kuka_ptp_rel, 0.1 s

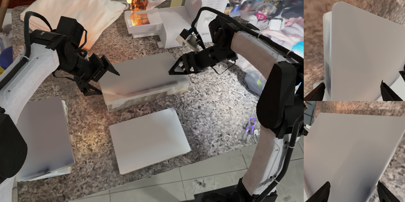R joints -4 123 98 -58 -46 -22, 440 -220 105, 14 71 -69, 40 -67 -62, 69. L joints -23 135 121 -61 36 -51, 432 16 103, -4 -62 -79, 41 -73 55, 80. Camera 56 7 703, 43 -18 -89, -21 -97 9

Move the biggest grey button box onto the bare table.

R: PTP_REL {A1 -0.01, A2 0.61, A3 -1.17, A4 1.30, A5 -0.11, A6 -0.23}
R: GRIP(68.0)
L: PTP_REL {A1 0.03, A2 0.28, A3 -1.35, A4 1.54, A5 0.02, A6 0.01}
L: GRIP(79.1)
